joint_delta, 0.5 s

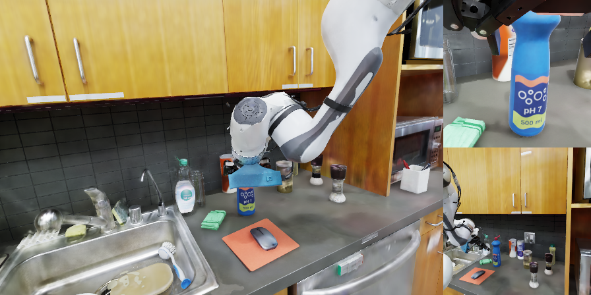R joints 60 15 -31 -125 -71 148 114, 593 236 184, 66 -31 -68, -42 -91 0, 87. Camera -21 575 441, 90 -38 -21, -40 -91 -8

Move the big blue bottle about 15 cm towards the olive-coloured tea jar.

R421613499591501582484499
